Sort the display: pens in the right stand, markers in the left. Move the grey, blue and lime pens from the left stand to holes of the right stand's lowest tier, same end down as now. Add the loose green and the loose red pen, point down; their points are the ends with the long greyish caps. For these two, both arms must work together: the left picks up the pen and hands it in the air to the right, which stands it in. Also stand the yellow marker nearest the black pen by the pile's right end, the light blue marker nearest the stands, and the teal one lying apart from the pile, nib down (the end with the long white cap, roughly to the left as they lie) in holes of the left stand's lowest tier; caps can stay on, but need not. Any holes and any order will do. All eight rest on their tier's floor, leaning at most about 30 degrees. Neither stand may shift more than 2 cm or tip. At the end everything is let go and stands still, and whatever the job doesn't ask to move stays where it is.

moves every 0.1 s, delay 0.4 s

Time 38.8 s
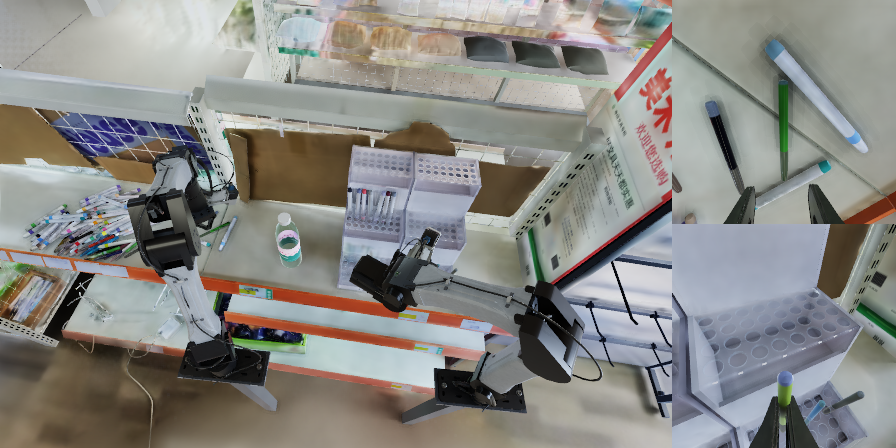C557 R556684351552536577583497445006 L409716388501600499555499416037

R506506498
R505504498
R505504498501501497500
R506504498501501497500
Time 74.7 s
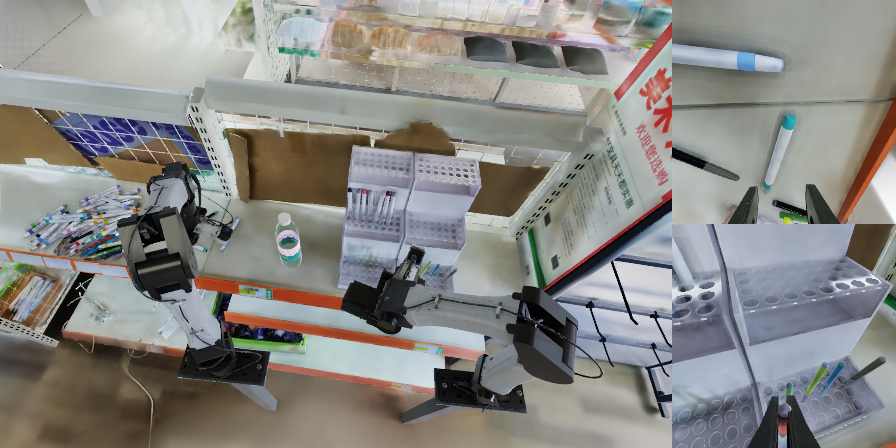C557 R546689345540537584591499458007 L400715375485599501485498401034

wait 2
R499503500 L501509499500499499500
R498507500 L501518498499498499500
R498510500499500498500 L502526497
R498512500499500497500 L502528497
R499512500499500497500 L501520500
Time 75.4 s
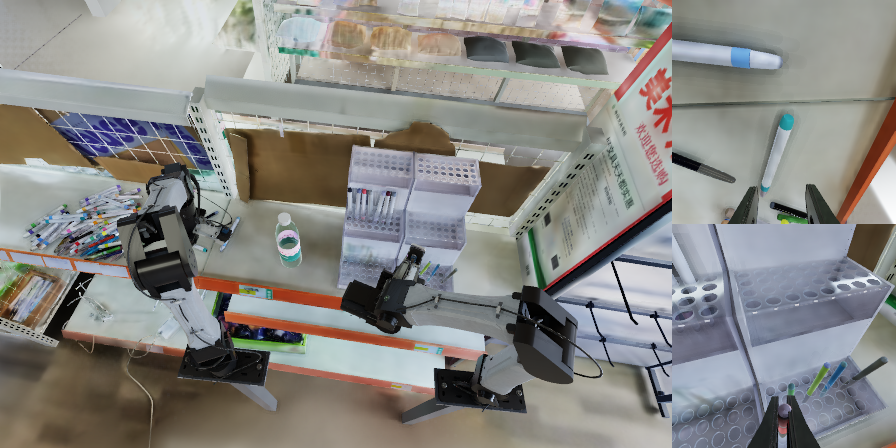C557 R546689345539537584591500458007 L400716375484599501485499401034

R499511500 L500512502501498500500
R500508500 L500505503502498500495
R501506499 L501501501501498500495
R502505499 L502501499500498500495
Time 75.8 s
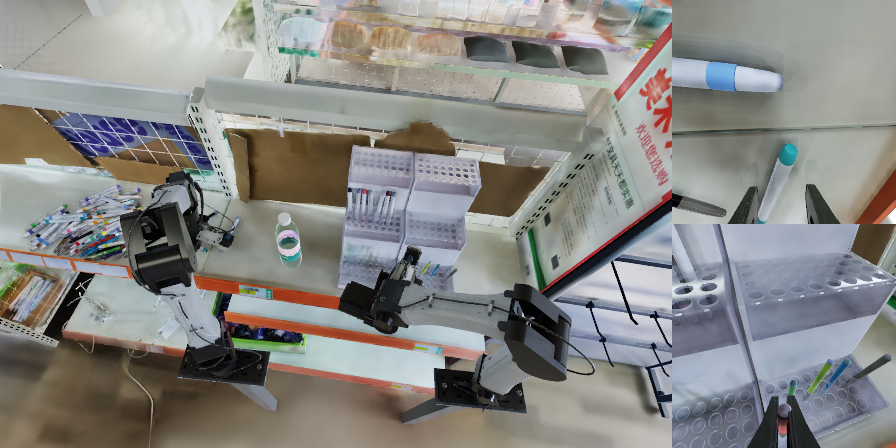C557 R545691345541537583591496458007 L400725374485599499485497401034

R502505499 L502501498
R502504498 L502501498
R502504498 L502501498
R502504499 L502501498
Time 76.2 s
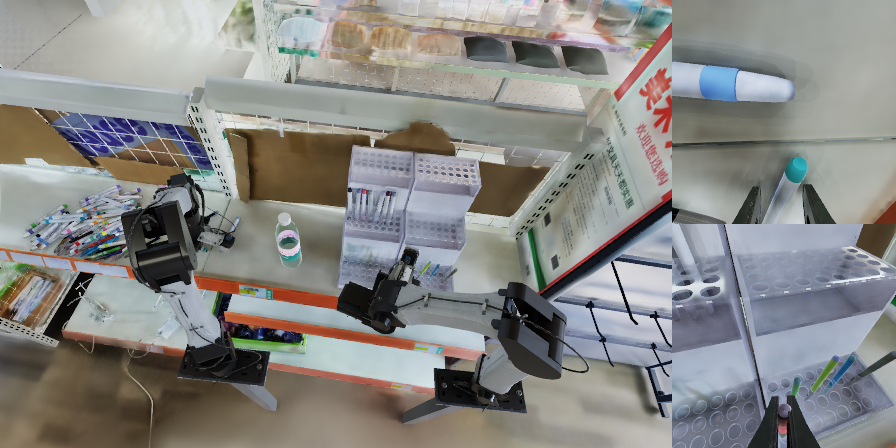C557 R544692346540537583591497458007 L399726375484599501485498401029

R502504499 L502501498
R502503499 L501501498499500499495
R502502499 L501501498499500500495
L501501499500500500490
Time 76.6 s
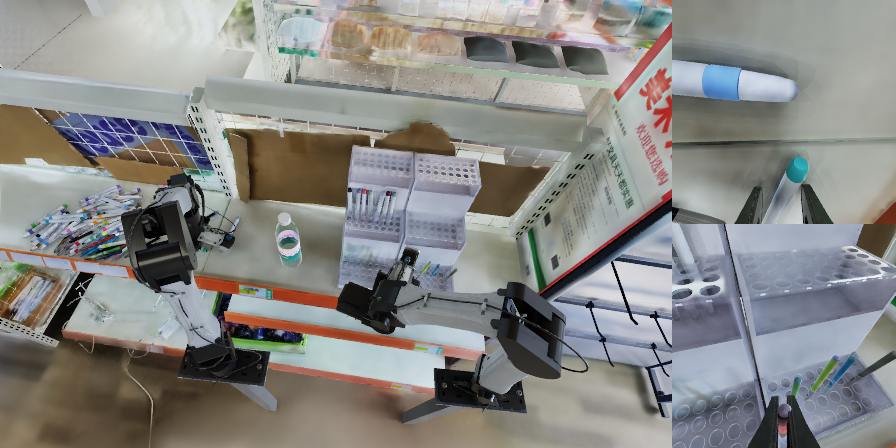C557 R544693346540537583591497458007 L400726375484599501487499401028

L501501499500500500490
L500501499499500500490
L501501498499501499492
L501501498499501499494
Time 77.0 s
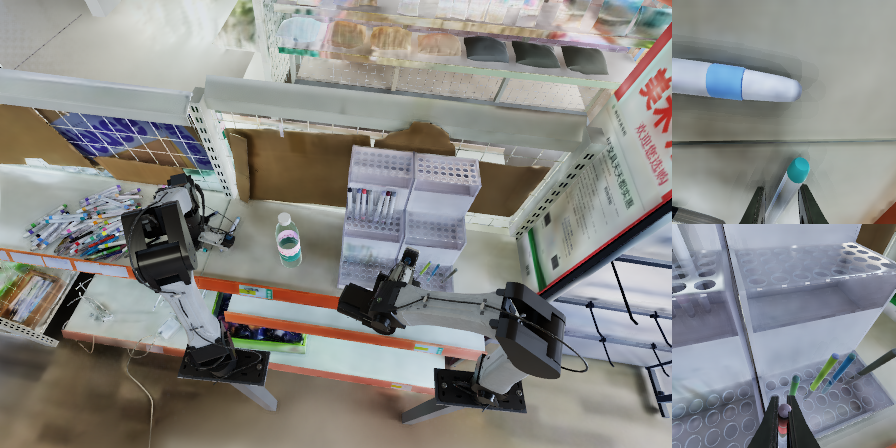C557 R545694345541537583590496458007 L399726375484599501488499401020

L501501498499501499495
L501501499499501500495
L501501498499501500495
L501501498499501500505
